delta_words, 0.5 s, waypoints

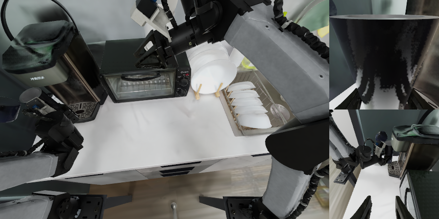R -68 226 291, -92 37 -15, -16 -1 99, 36. L -423 426 256, -73 12 67, 67 0 74, 64. Camera 563, -1 85 52, 100 1 0

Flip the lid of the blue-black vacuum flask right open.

R close 1 L right 13 down 5 away 21 cw 1 close 14
